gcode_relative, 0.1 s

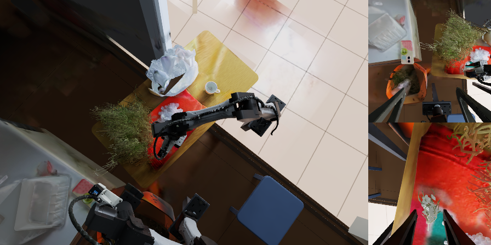R 280 93 33, -6 34 -94, 99 15 -1, 49. L 274 352 301, 46 0 -89, -2 -100 -1, 93. Camera 183 116 1089, 10 -13 -99, -78 -63 0

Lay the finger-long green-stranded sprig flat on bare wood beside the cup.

T1 G91 G1 X0.0 Y0.0 Z0.0 A0.0 B0.0 C0.0 S49.7
